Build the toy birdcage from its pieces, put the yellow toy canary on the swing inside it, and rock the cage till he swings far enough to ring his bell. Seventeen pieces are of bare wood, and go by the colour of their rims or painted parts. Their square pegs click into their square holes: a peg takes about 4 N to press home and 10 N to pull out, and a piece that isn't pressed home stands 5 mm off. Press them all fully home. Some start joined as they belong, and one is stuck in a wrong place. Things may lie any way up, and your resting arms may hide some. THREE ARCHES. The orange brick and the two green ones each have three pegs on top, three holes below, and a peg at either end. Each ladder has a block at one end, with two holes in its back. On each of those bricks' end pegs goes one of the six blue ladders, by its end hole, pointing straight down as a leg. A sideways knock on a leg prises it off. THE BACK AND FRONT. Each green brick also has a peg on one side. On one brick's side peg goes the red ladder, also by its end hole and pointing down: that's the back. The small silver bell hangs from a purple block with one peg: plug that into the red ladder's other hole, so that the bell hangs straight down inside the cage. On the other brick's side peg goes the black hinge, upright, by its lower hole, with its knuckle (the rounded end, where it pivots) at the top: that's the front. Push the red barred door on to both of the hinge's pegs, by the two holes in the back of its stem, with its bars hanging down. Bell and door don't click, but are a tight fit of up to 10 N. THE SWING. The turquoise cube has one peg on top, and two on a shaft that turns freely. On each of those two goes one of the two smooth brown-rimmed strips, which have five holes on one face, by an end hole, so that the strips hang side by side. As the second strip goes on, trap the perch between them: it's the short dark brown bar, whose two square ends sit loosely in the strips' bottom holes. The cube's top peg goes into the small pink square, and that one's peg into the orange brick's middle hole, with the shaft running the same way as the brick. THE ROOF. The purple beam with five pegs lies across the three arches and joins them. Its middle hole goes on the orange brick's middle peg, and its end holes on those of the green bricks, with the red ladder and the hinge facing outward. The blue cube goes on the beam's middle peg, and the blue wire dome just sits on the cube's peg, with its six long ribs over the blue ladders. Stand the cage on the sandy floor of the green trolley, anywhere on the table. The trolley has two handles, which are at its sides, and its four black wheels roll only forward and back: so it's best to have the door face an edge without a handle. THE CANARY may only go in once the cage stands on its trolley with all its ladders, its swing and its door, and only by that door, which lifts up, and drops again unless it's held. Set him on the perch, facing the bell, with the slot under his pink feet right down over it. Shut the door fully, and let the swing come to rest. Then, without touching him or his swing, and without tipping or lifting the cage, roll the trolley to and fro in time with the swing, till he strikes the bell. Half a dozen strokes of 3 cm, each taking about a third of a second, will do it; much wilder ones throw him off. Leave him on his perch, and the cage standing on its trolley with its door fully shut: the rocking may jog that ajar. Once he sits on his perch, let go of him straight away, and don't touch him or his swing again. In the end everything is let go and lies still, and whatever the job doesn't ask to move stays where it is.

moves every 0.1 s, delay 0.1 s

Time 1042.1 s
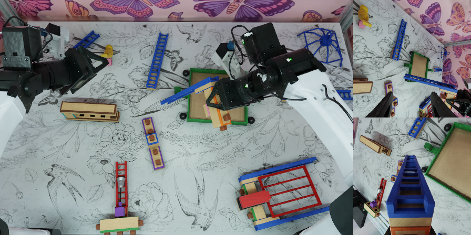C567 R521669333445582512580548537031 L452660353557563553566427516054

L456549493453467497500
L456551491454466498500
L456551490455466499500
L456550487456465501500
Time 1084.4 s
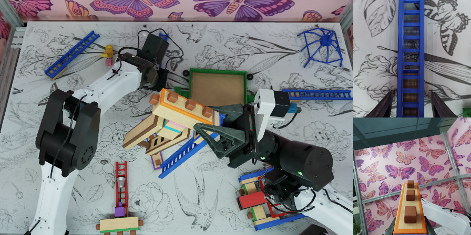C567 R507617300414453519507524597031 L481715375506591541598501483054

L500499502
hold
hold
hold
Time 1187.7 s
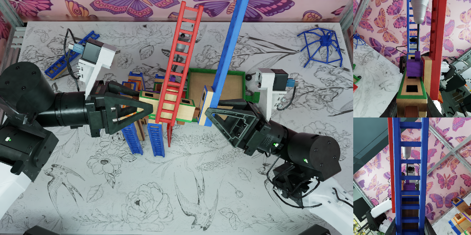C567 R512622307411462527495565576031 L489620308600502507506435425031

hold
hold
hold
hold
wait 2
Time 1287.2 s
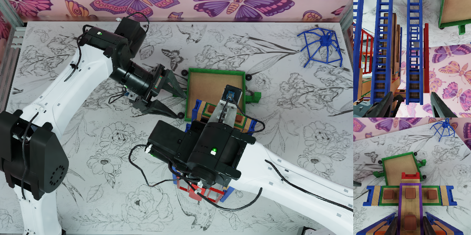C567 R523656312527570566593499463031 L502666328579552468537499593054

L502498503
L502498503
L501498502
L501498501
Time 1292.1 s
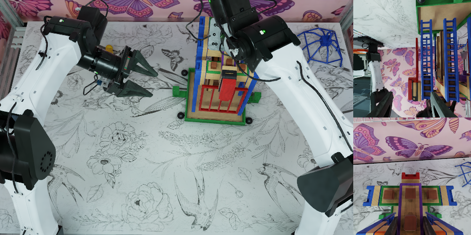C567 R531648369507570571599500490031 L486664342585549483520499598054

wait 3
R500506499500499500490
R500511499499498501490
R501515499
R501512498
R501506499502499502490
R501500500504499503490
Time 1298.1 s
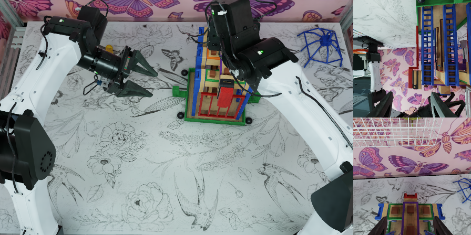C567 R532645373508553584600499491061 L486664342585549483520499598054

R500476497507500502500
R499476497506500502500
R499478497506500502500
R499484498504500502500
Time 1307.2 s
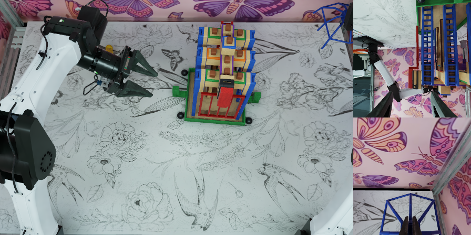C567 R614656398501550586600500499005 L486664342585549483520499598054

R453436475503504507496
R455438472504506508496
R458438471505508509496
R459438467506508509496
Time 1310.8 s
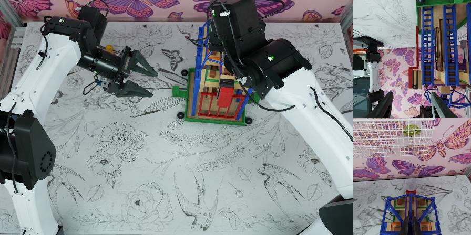C567 R530634365508551586600500490005 L486664342585549483520499598054

R501502501
R502505502
R502505501
R501504501
R500502501
hold
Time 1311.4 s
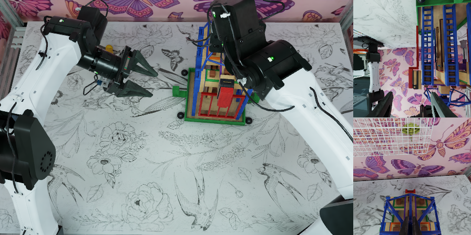C567 R531635365509551586600500490005 L486664342585549483520499598054

hold
hold
R500502501
R499502500
hold
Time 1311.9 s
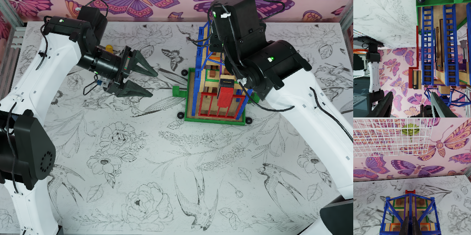C567 R531635366509551586600500490005 L486664342585549483520499598054

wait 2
R498502499
R497503499
R497503499
R498501500
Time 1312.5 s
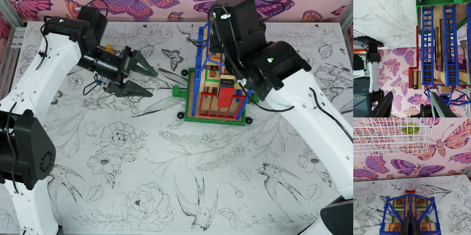C567 R531636366508551586600500490005 L486664342585549483520499598054

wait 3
R499502500
R499503500
R499504500
R500502500
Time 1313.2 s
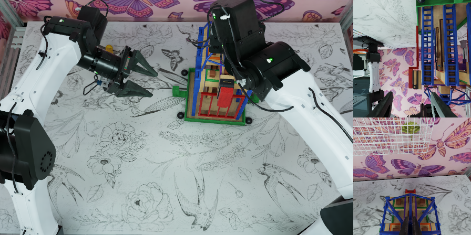C567 R531636366508551586600500490005 L486664342585549483520499598054

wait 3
R500502500
R500504500
R500505500
R500504500
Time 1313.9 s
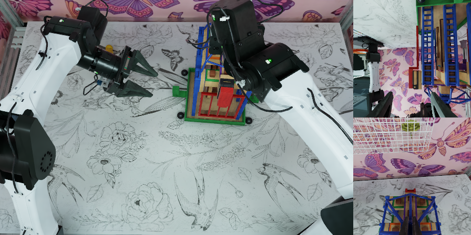C567 R531638366509551586600500490005 L486664342585549483520499598054

hold
hold
hold
hold
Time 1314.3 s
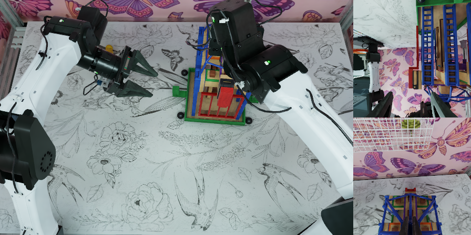C567 R531638366509551586600500490005 L486664342585549483520499598054

R500499500501501500524
R500499500501501500524
R500500500500500500518
hold
R500502499
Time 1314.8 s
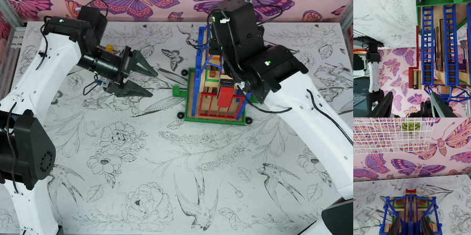C567 R531638366508550586600501490027 L486664342585549483520499598054

R500502499
R500502499
R500502499
R500502499
R500502499
R500502499
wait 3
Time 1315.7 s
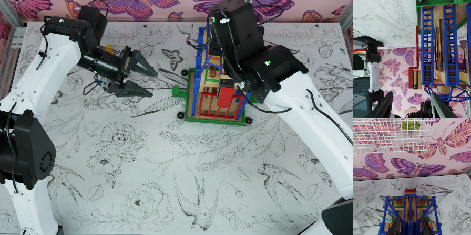C567 R531638366508551586600500490027 L486664342585549483520499598054

hold
hold
R499495495 L496502505507501506487
R499490490 L493504510514502512487
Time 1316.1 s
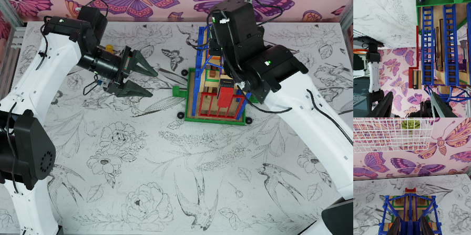C567 R531638365508551586600500490027 L486665342585549483520499598051

R499479480 L486510519524505519493
R501467473501500500500 L481514527533509523500
R517463467506489492540 L476519533539513525500
R533467464510478483540 L472525536541516527500
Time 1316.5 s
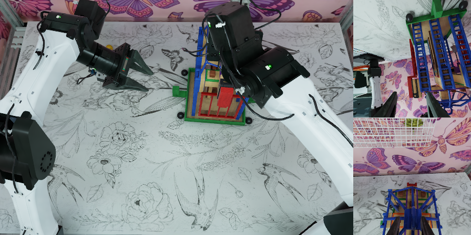C567 R529635360507552585600498493037 L482667346576564490526483595042

R542481463514471473540 L468527540541519529500
R537487469519467469526 L465526543541521530500
R523493474523466466516 L462525546540523532500
R514497475525466463500 L459524549538524533500
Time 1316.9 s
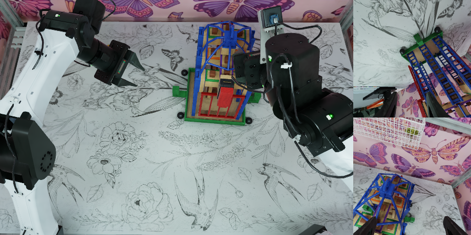C567 R545631344498543590596476513090 L474674354558581504549461578042

R508498476529468462500 L456523550536526536500
R505498476532470462500 L453520551534526537500
R500501476534472461500 L449515551532527539500
R496503477535474461500 L447510551530527540500
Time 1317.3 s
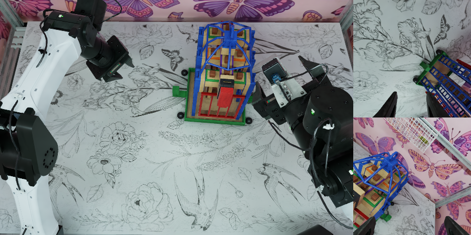C567 R552638334485528595575440529091 L464681364536591518577460549042

R489508478536475461500 L446507550527526542500
R485511479537476461500 L446504549525526543500
R474518482537473463500 L457510545519520535500
R466522483537471465500 L467518542514514526500
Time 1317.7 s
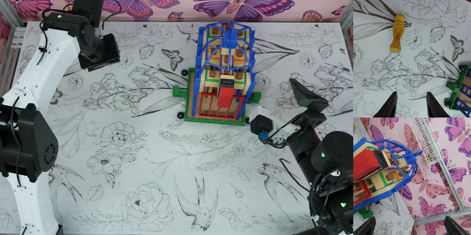C567 R552649326470511595541412523091 L452685374512594533596481518042

R457524483534468471500 L478517531509507517500
R452525481530467476500 L485511523507504511500
R456507493525475485500 L489500517507501507500
R462489504522483492500 L491496515507500505500
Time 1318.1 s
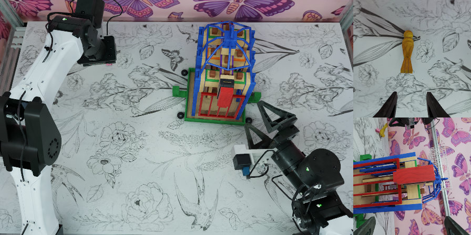C567 R542666322447507584509401513091 L447690380502593537600494508042

R474474505519489498500 L491497513506499504500
R487470503516494500500 L492497511505499504500
R494468501515496502500 L493498509504499503500
R495476500511497501500 L495500506503499502500
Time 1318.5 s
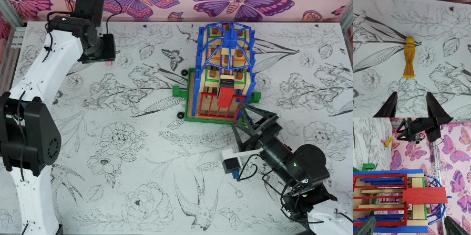C567 R535667324439503579502400505091 L446689382500591541600497507042

R496483500508497501500 L497501503
R496487500506497500500 L499502501
R496490501504498500500
R498494501
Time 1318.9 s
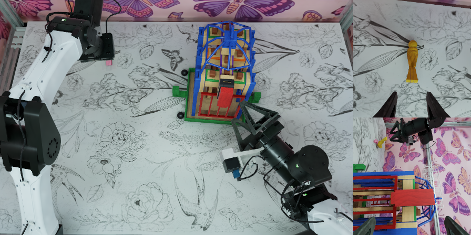C567 R534663324438497578503400499091 L445690384498590543600498508042

hold
hold
R500502500
hold
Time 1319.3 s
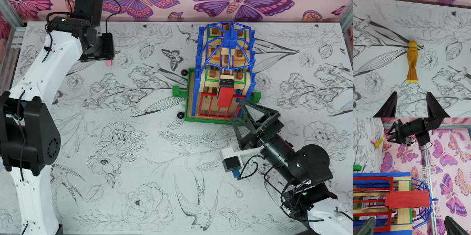C567 R534661324437496577503400497091 L445690384498590543600498508042

hold
hold
hold
hold
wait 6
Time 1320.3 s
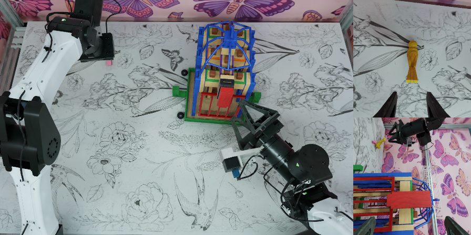C567 R534662324437496577503400498091 L445690384498590543600498508042

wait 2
L501508504
L501515507
L500520509
L500521511
L500517510500501500500
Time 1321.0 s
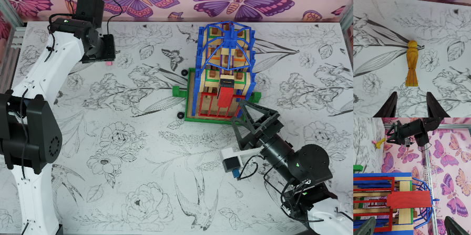C567 R534662324437496577503400497091 L445693385498591542600498508042

L499511509
L499508509
L500505510
L500505511
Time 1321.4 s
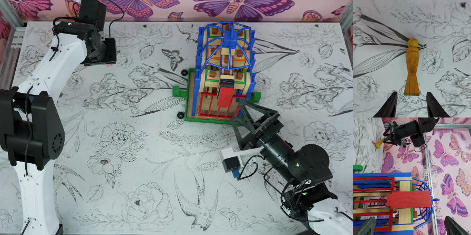C567 R534662324437496577503400497091 L445698385498592540600498508042

L500506512
L500505511
L499502510503501499500
L499499509503501499500
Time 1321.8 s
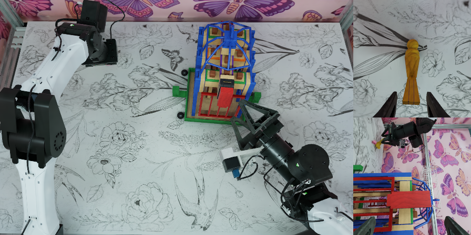C567 R534662324437496577503400497091 L445700386498592540600498508042

L499497508503501500500
L500498507
L501498506
L501498506
L500498505
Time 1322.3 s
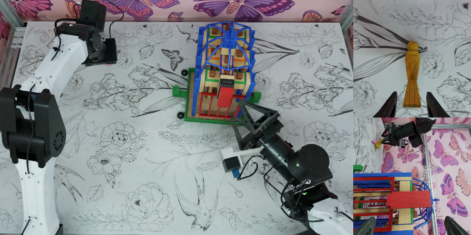C567 R534662324437496577503400497091 L445700387499591541600498508042

L500499504
L500500502
hold
hold
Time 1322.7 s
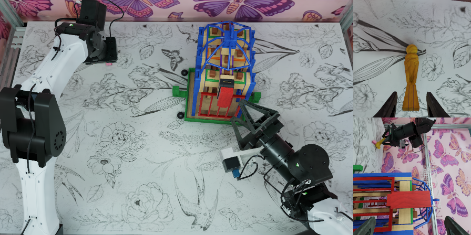C567 R534662324437496577503400497091 L445700388499590543600498507042

hold
hold
L500500500500499500460
L500500500500499500460
L500500500500499500480
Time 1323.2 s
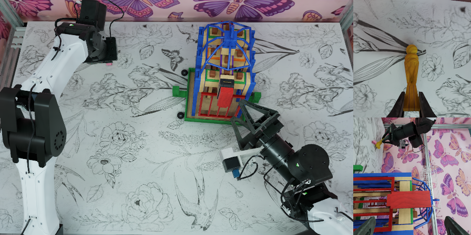C567 R534662324437496577503400497091 L445700389499590543600498507019

L500500500500499500482
L500500500500499500482
L500500500500500500482
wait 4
R496501505
R492501511
R490500514500500499500
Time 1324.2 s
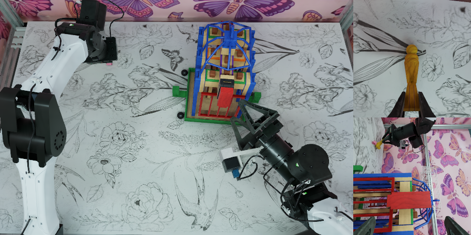C567 R533662324436497577503400498091 L445700389499590543600498507019

R492497515500501499500
R494494512
R495497510
R495501510
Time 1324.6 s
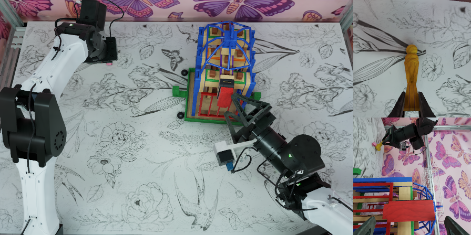C567 R529661328435498576502400499091 L445700389499590543600498507019

R496502510500502498500
R498500508
R498499508
R497501508
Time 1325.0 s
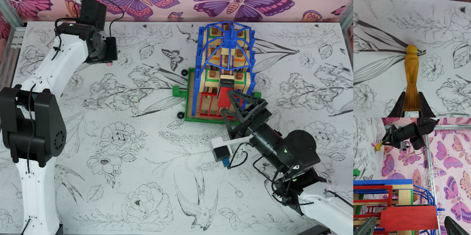C567 R528661330435498576502400500091 L445700389499590543600498507019

R497503508
R497501508500501498500
R498500508
R498500507
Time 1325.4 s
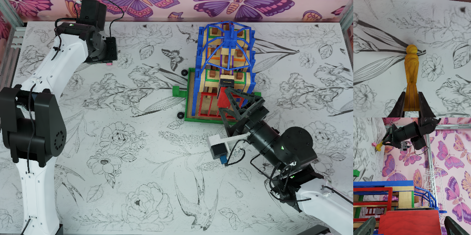C567 R527661331435499576502400500091 L445700389499590543600498507019

R499504505
R500506503
R501505503
R501505503
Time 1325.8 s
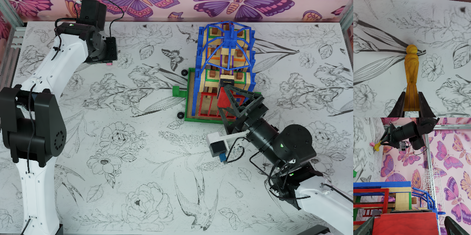C567 R526661332435498576502400500091 L445700389499590543600498507019

R501505503
R501503502
hold
hold
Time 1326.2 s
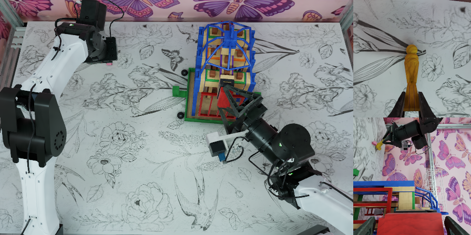C567 R526662333436500577501400500091 L445700389499590543600498507019

hold
R500500500500500500495
R500500500500500500495
R500500500500500500492
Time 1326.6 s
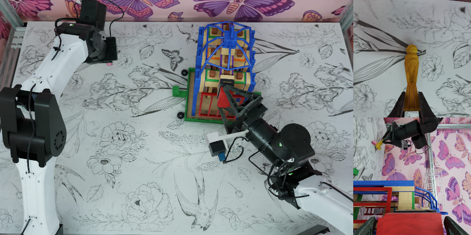C567 R526662333436500577500400500089 L445700389499590543600498507019

R500500500500500500492
R500500500500500500492
R500500500499500500492
R500500500500500500492
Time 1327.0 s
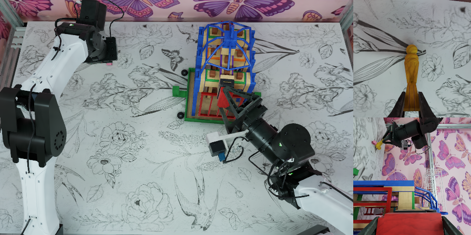C567 R526662333436500577500400500077 L445700389499590543600498507019

R500500500500500500492
R500500500500500500495
R500500500500500500495
R500500500500500500506
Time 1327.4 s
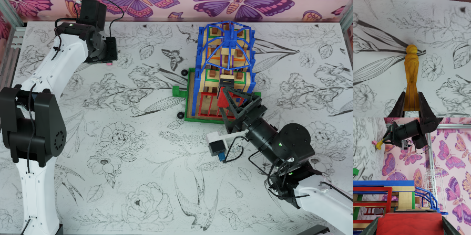C567 R526662333436500577500400500076 L445700389499590543600498507019

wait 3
R500499498492500501500
R500498496485500501500
R500498494477500502500
R500498493474500503500
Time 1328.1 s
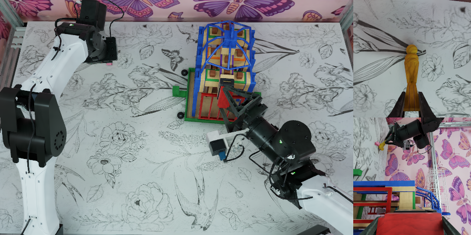C567 R526662333436506577500400508076 L445700389499590543600498507019

R499497493472500503500
R499497493471500504500
R499498492471500504500
R500498491471500504500
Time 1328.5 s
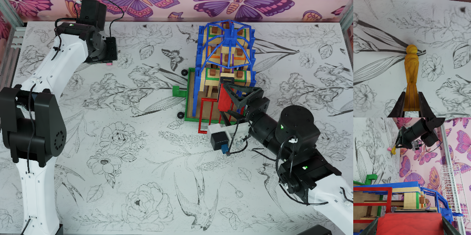C567 R526660332436524573502405533076 L445700389499590543600498507019

R500498490470500504500
R500497489470499504500
R499496490470499505500
R499495492470499505500
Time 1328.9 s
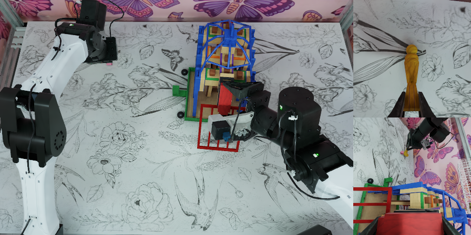C567 R526658330436542565504418557076 L445700389499590543600498507019

R499495492470499505500
R499496491470499505500
R499497489469499505500
R499497488469499505500
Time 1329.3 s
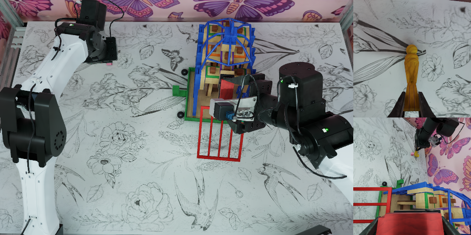C567 R526656330435556552507436577076 L445700389499590543600498507019

R499497489468499505500
R499496489468500505500
R499496489468500506500
R499496487468499506500
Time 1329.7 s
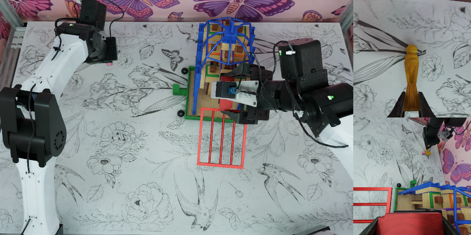C567 R526653330434566536509459591076 L445700389499590543600498507019

R499495487467499506500
R498495487466499506500
R498496486474500506500
R498498484482500505500
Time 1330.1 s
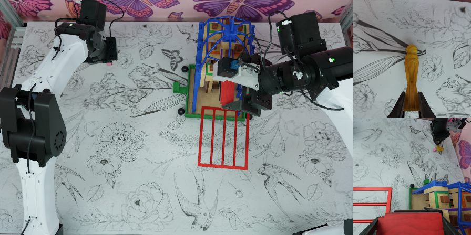C567 R526652332433572519510484598076 L445700389499590543600498507019

R498498483488500505500
R498498485490500505500
R498498485490500505500
R498498485490500505500
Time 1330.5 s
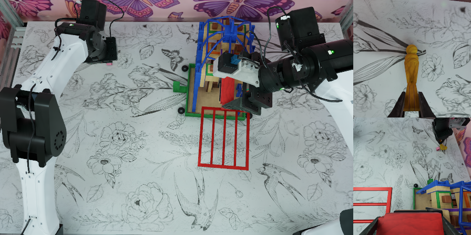C567 R526652331432572516510488599076 L445700389499590543600498507019

R498498486491500504500
R498498489493500503500
R498499493495500502500
R499500495497500501500
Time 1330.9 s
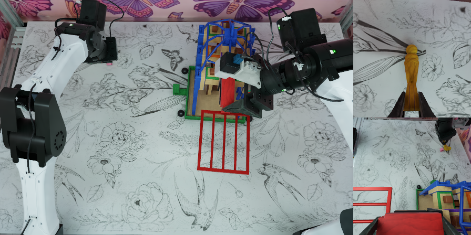C567 R526651329430570511510494599076 L445700389499590543600498507019

R499500497
hold
hold
hold
